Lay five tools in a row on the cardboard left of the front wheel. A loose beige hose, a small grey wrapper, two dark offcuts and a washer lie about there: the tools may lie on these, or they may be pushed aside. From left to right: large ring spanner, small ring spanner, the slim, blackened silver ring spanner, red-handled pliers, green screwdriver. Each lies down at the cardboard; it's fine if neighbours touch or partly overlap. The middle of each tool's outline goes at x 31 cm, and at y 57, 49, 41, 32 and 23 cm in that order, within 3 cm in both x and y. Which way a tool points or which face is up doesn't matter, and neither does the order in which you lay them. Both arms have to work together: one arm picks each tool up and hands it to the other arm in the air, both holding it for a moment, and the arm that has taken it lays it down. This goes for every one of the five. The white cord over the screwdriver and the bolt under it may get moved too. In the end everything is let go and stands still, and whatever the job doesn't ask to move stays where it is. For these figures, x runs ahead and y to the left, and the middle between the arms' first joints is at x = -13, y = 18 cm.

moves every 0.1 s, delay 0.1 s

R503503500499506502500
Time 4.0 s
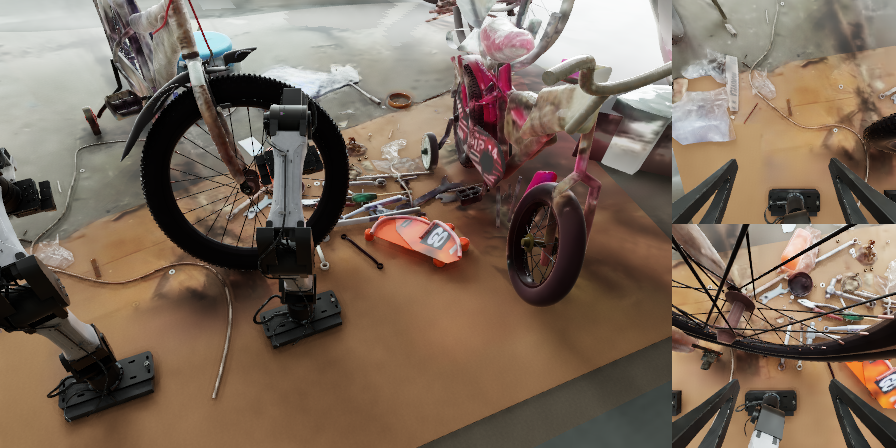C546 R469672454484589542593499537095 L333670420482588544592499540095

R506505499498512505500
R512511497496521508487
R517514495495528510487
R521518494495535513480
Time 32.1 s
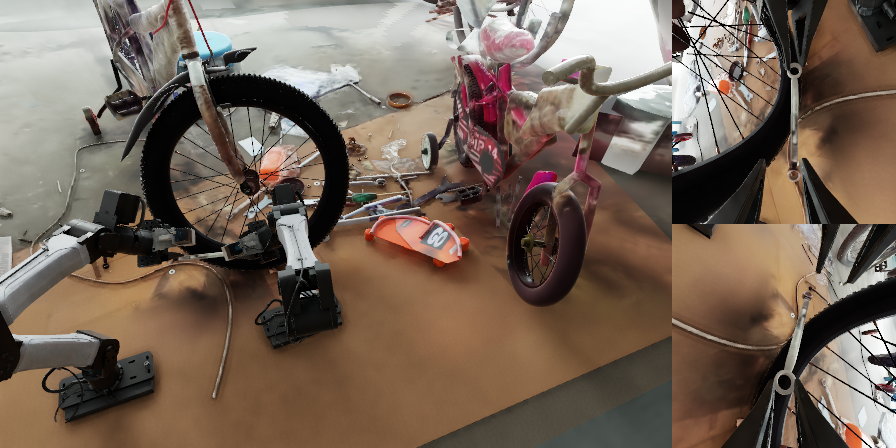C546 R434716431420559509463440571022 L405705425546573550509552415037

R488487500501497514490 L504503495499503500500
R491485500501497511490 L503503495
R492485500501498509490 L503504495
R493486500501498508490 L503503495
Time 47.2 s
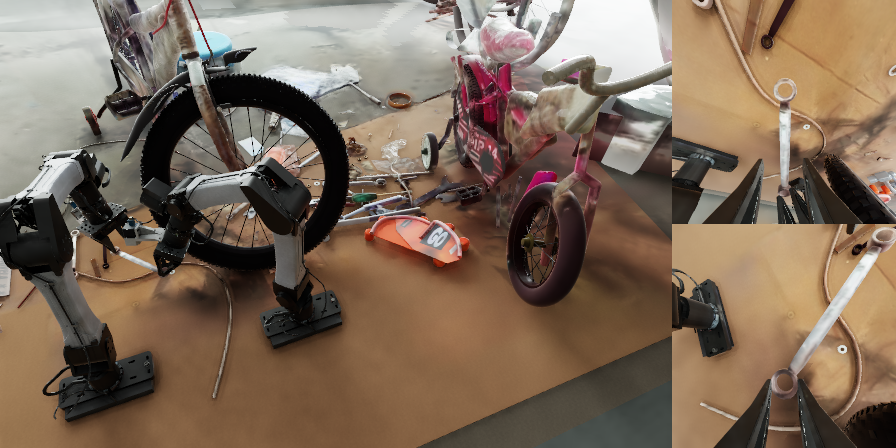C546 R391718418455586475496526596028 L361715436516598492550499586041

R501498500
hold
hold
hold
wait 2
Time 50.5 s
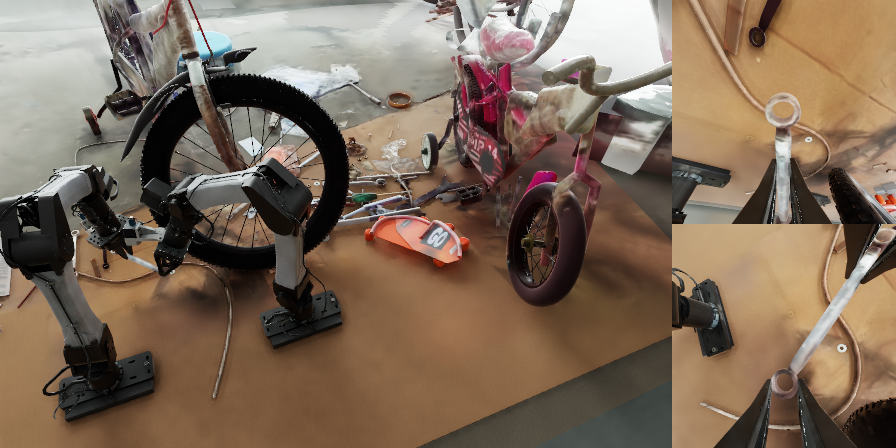C546 R391718418455586475496526597028 L362725436516599493551498586014

R497498500500499501517 L500500498
hold
R502500499 L499497500
R503501499 L499497500
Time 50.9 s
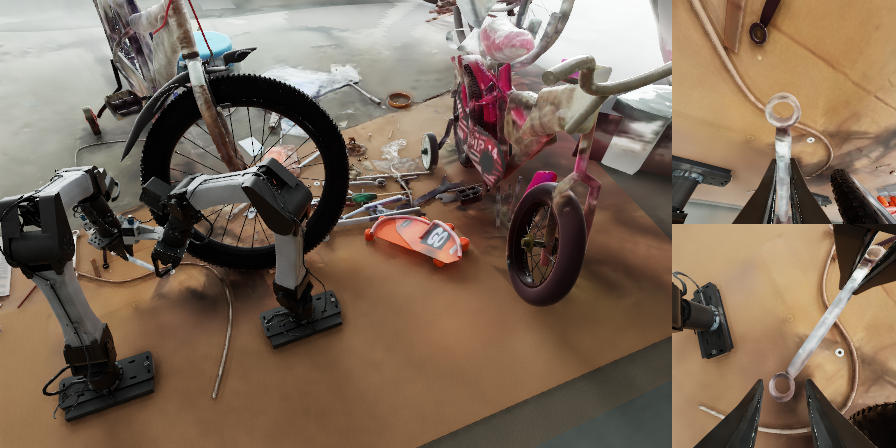C546 R390717418453585476495525597045 L362726436516598491551499586014

R503502499 L499497501
R504503498 L499497501
R503503498 L499497501
R503502499 L499497502
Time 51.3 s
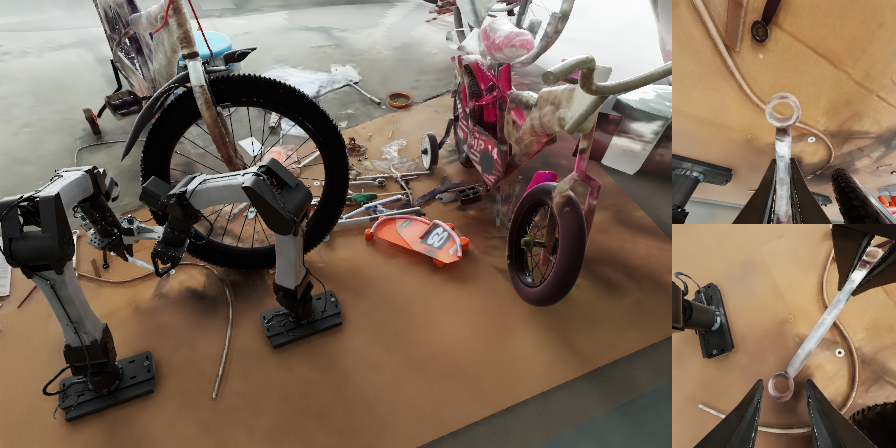C546 R390717418454585475495525597045 L362726435516598491551500586014

R502502500 L500497502
L500497502
L500498502
L499498502
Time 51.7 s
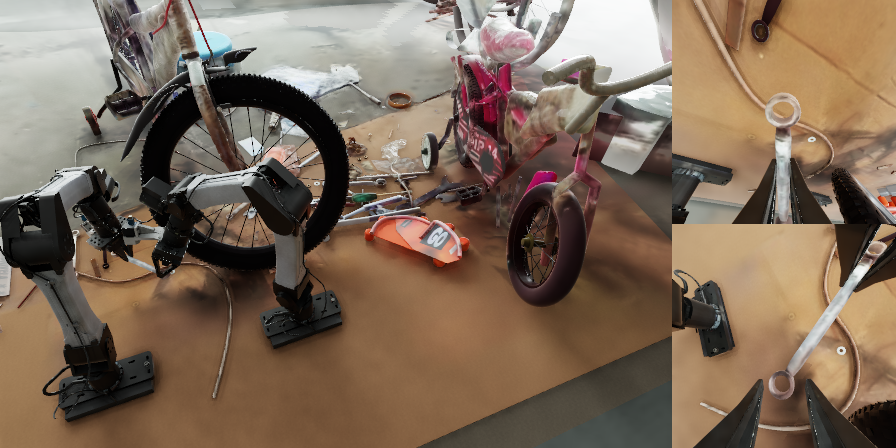C546 R391717418455585475495526597045 L362726435516598491551500586014

L499498502
L500498502
L500498502
L500498501
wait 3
R513496500499504497500
R526492501497508494500 L500499500501501500490
R547483501496514492500 L490500502501506501490
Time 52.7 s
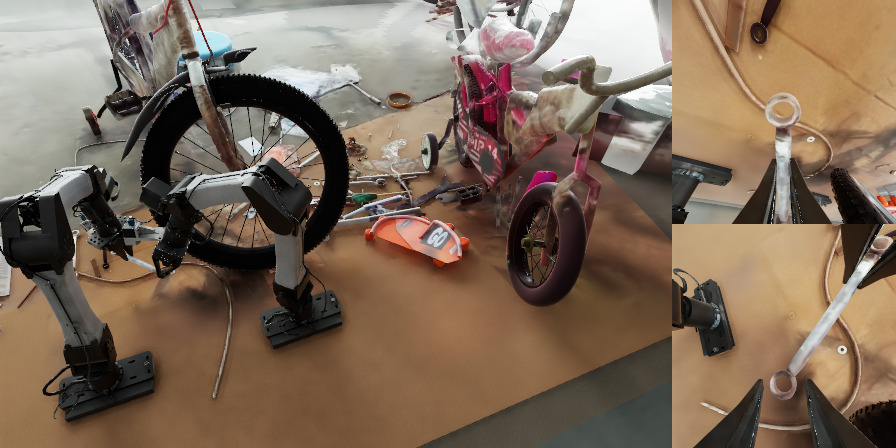C546 R392717418456586474496526596045 L362726436516598491551500586014

R562474503497520492500 L479500504500510502490
R579469502497526492500 L461501510500516503490
R589470501496529490500 L445505514499519504490
R593473500496533490500 L430513517497523504490
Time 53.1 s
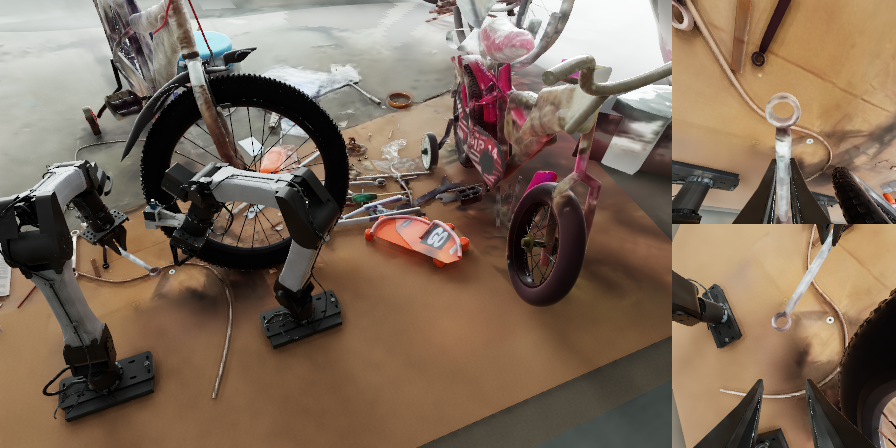C546 R407706420452586481513528595045 L356723439513599495558497582014

R594477498496535490500 L422517517496526504490
R588480500497537491500 L417517517497528504490
R581479503498539492500 L415517517499530505490
R569481508499539493500 L416518515500530505490
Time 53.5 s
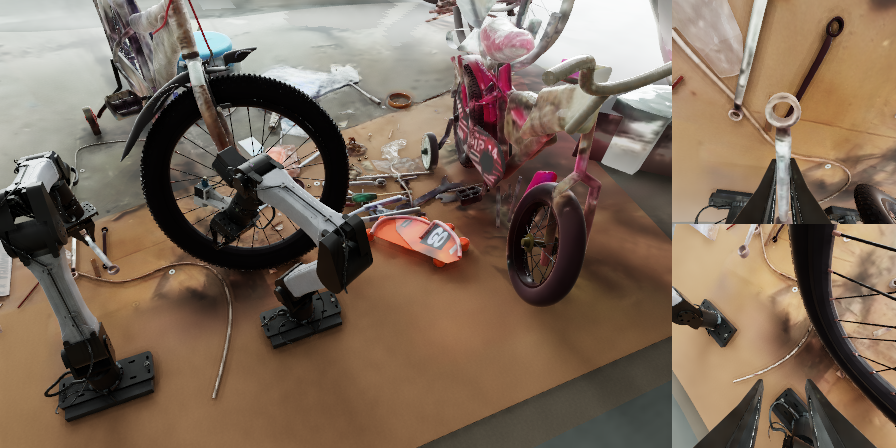C546 R434694423449586501548528583045 L330724448506600496572498569014

R560485511499538493500 L416521515500530505490
R555494515498537492500 L422528514501528504490
R553496519498536491500 L428534514501525504490
R556497523497537491493 L447543509499521501490
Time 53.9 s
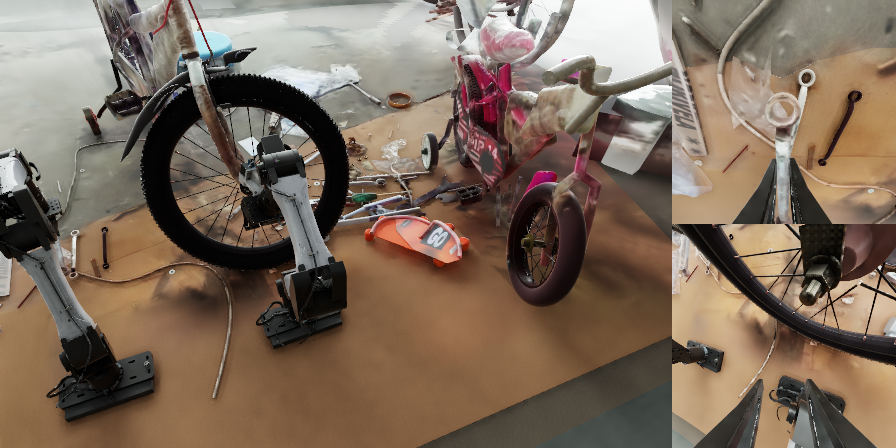C546 R453688430458588523581525552045 L303727455498600502586501551014

R558498527495537492493 L462549507498517499490
R565501529493537493491 L481547502496513497490
R569503530492537495495 L491544500496510496490
R576505530492537497493 L496536499497507497490
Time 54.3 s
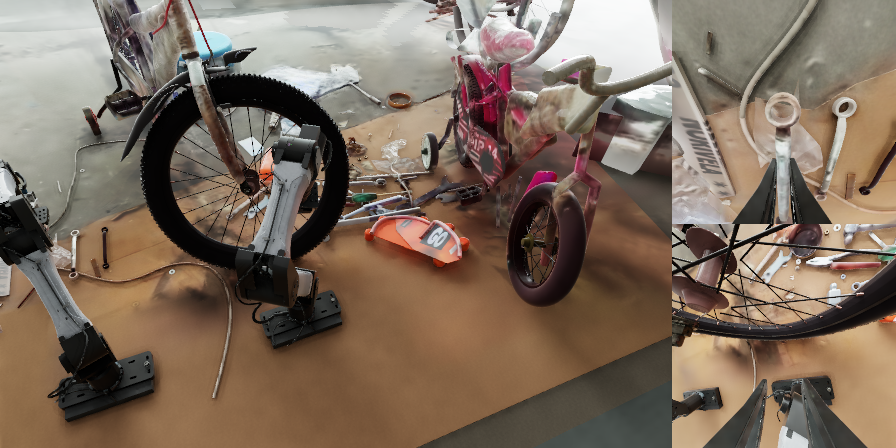C546 R472686441476591534597523508036 L291737457498600502593502538014

R580506531492537498495 L495530500498505497490
R582510535493535500493 L495524500498503498490
R582513539493534501500 L495524499498501498490
R577520544493533503500 L497521497498500498490
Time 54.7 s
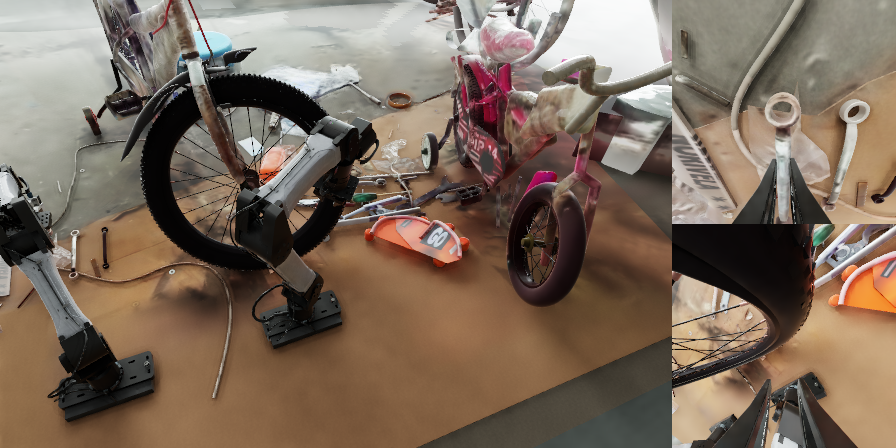C546 R497690452486594529591524467028 L291741458499600501594501533014

R572523547493533503500 L497519496
R563529553493532504500 L497518496
R557534557492532505500 L497518496
R548538561493532505500 L498518496
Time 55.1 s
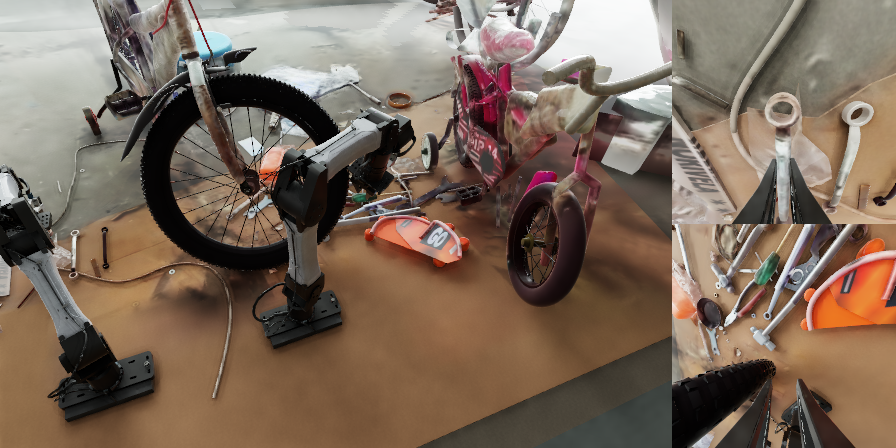C546 R519699468486596524575526439027 L290742458498600501594501533014

R541541563493532505500 L500516497
R532543565494530504500 L501510499
R527545566494529504500 L501506500
R523544560495527502500 L501506500
